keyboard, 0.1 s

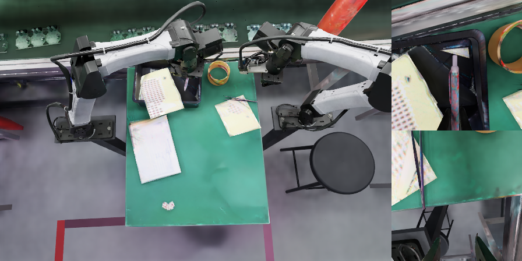R 237 823 383, -9 100 0, 9 1 100, 37. L -34 786 387, 0 99 15, 99 3 -17, 8. Camera 889, -1 97 23, 100 1 0

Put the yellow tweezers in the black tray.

R> x1 L> a2 f17 j1 x8
